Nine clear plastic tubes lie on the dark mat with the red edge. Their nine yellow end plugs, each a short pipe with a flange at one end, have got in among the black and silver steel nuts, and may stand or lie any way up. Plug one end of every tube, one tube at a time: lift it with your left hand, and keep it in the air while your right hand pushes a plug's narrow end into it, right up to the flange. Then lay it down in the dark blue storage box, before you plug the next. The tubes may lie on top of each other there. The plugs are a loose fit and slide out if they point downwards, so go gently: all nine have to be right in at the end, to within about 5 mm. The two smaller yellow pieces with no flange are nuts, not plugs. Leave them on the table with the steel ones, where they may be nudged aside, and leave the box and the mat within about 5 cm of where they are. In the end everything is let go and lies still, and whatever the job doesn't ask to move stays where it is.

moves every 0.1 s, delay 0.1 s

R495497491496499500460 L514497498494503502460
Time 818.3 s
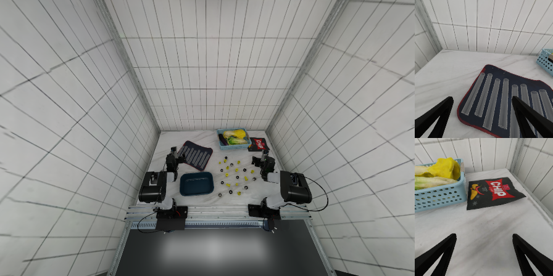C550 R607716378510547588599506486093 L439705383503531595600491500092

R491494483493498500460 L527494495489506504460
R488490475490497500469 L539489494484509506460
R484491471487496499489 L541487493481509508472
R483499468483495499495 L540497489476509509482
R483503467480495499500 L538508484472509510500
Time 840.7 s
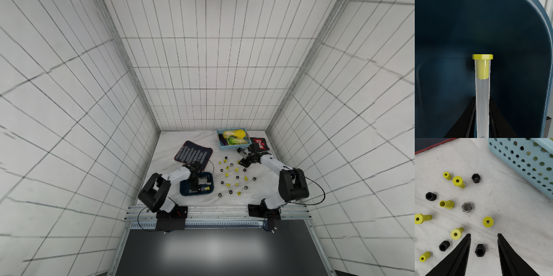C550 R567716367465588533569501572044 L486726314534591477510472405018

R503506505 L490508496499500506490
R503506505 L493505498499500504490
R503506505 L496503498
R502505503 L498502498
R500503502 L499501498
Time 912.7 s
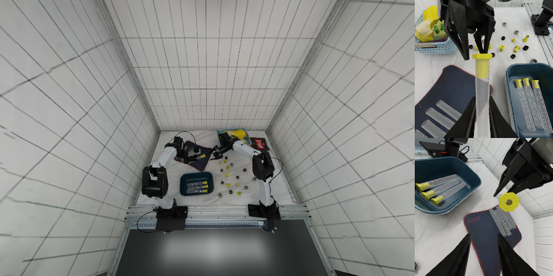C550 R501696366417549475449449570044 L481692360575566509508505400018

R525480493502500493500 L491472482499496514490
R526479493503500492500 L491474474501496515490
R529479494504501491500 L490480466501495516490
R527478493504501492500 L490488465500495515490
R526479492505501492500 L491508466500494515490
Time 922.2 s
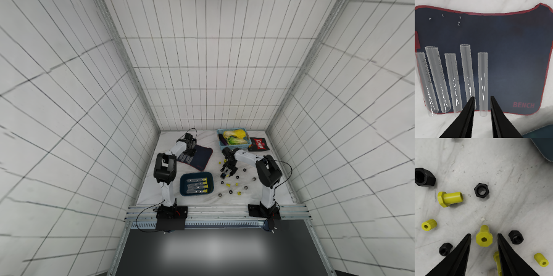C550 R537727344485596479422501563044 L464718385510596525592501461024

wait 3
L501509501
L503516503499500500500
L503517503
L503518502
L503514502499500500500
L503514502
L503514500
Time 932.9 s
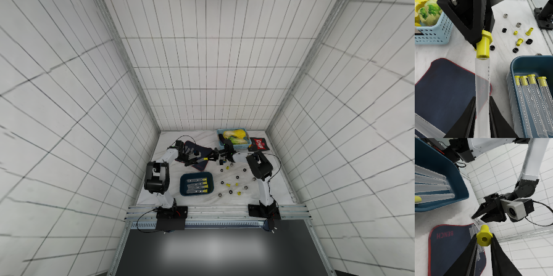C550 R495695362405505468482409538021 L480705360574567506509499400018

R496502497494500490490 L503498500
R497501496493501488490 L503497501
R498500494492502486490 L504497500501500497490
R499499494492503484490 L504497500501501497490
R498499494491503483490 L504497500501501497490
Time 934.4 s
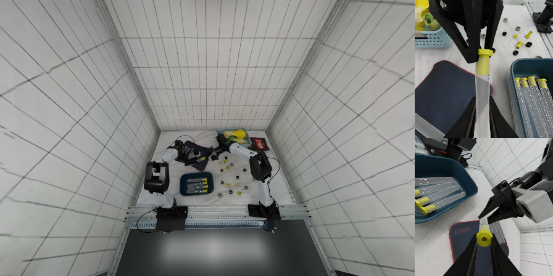C550 R491694363413540471451433556021 L481704361577564506509499400018

R500506498497501496490 L497505499499499503490
R499505498497501497490 L497505499499499503490
R499505498498501497490 L497504499499499503490
R499505498498501497490 L497504499499499503490
R499505498498501498490 L497504499
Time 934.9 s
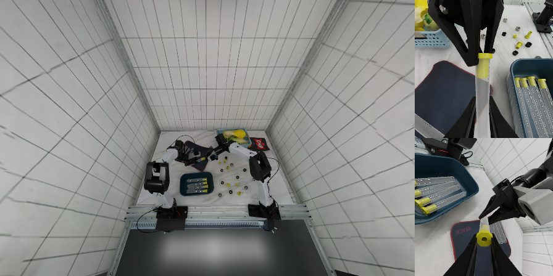C550 R490695363414542472449435556021 L481704361577564506509499400018

R499503499 L498503499
R499502499 L498502500
L499501500
hold
hold
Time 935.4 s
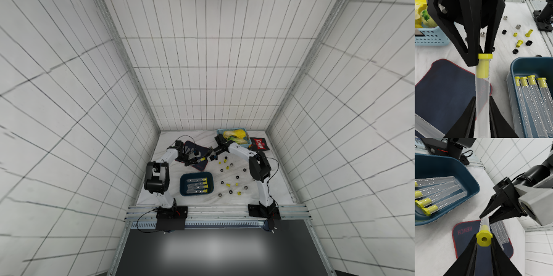C550 R490696362415543472449437558021 L480704360576565506509499400018

hold
R500500499500499500534
R501500499499499500534
R505497501500499500523
R510490504
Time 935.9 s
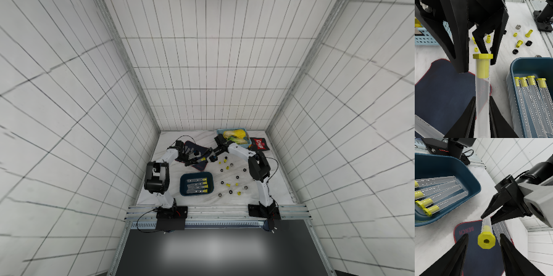C550 R490698362415544471447439559052 L481705360576565506509498400018

R519482509502500503500 L497492500
R526476512503500503500 L496485498
R532473514502502500490 L493473490500500504490
R535471513502504496490 L492462483500501508490
R526474506502503496494 L493467485501501508490
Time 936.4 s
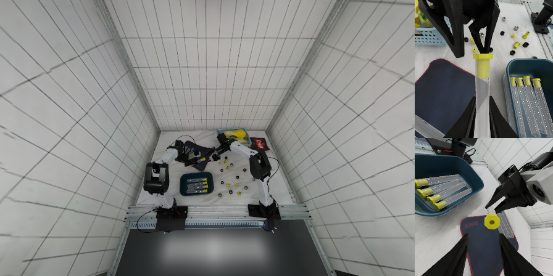C550 R497697364417547471446442561047 L480701358575566505509496400018

R524478503501504494500 L491475475499501510490
R525478504502505492500 L490486464496501512490
R526476506503506492500 L490490461495501513490
R528475509504507491500 L490496456495501514490
R530477510503508490500 L489504452494500515490
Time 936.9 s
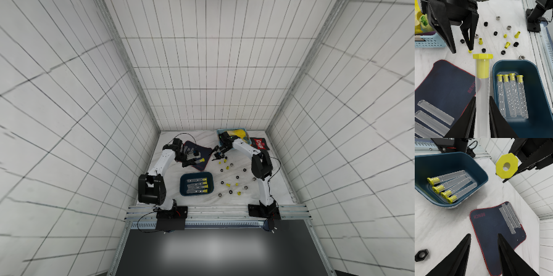C550 R504698366422556473443453567044 L478690349568573506508500400018

R528478509503507490500 L489511453493500515490
R529481508502508490500 L489516455493499515490
R529483508502508489500 L489520458494499515490
R528484507502508489500 L490522461494498515490
R528484509502509489500 L490527465495498515490
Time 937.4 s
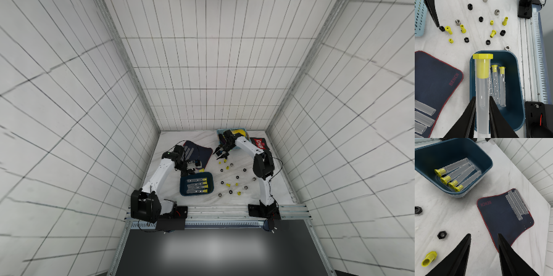C550 R513699369430568478441463572044 L477692331557582500506496400018

R528486509501509489500 L491531468496498515490
R527486508501509489500 L491533473496498515490
R528488509501509489500 L492537480497498515490
R527492509501509488500 L494539487499497515490
R526494508500509489500 L494539491500497514490
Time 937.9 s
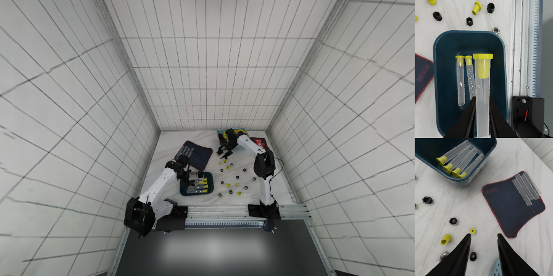C550 R521701372440578482443474578044 L476704317543590492505489401018

R528499509500510487500 L495539497501497514490
R531504510499511485500 L496538503502497513490
R532509511498512483500 L497533507502497510490
R532514512498513481500 L497526508502497507490
R524510509498510486500 L498515509503497504490
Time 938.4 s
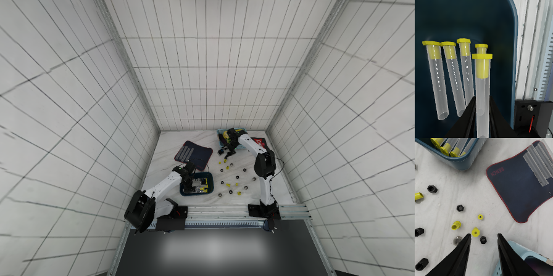C550 R530705374454588487447485584044 L476718312531595489507487401018

R521512507498510487500 L498510508503498503490
R518510507498509488500 L498509505502499503490
R517510507498509489500 L496510503501499503490
R514507506499507492500 L496509501500500503490
R511505504499506494500 L496508501500500503490
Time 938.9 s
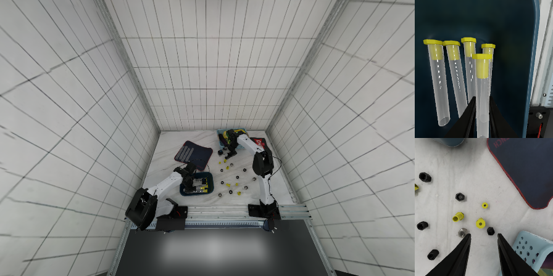C550 R536712376469594488454496589044 L477721314531595492509489401018

R509503503500505495500 L496507501501500503490
R507505503500504496500 L496507501500500503490
R507507502499504496500 L495507500500500503490
R505508501499503496500 L495507501500500503490
R504509501499503496500 L495507501500500503490
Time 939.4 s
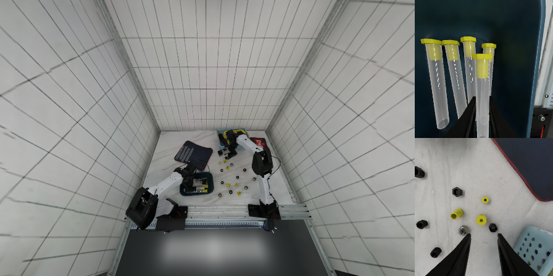C550 R538715377474596489459500591044 L477722314531595492508489401018

R503507500499502497500 L495507501500500503490
R503504500 L495506501500500503490
R503502500 L495505500500500503490
R502500500 L495505500500500503490
R502500500 L495505500500500503490
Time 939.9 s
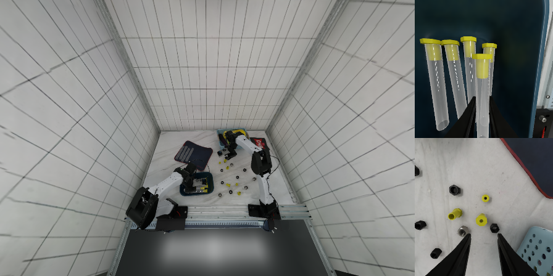C550 R538717377477597488461502592044 L477722314531595492508489401018

R502500499 L496505500500500503490
L497503501
L498501501
R501498500
R501498501
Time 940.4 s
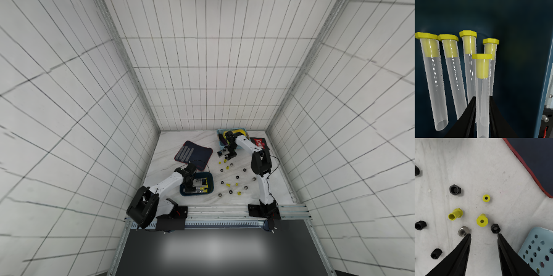C550 R539717377478597488461502592044 L476724314528596492509489401018

R501498501
R501498501
R500498501
R500498500
R500498500
R500498500
R499498500
R499498500
R500498500
R500498500
R499498500
R499498500
R500498500
R500498500
hold
R499498500
R499501499 L500500500500500500514
R499504499500499500500 L500499500500500500506
R499506498500498500500 L499488500
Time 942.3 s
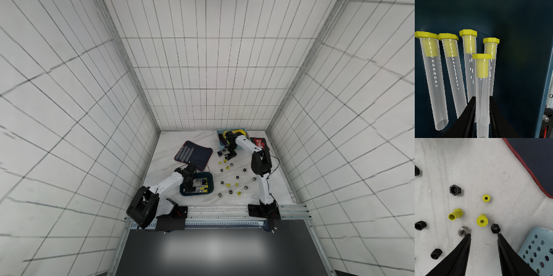C550 R539718377478597488461503592044 L476724314528596492509489401023

R498507498501497500500 L498477501
R498509498501496500500 L498467503
R498509499501496500500 L498460504
R497507500501496500500 L495457507502495499500
R497507499501496500500 L493455508501491500500
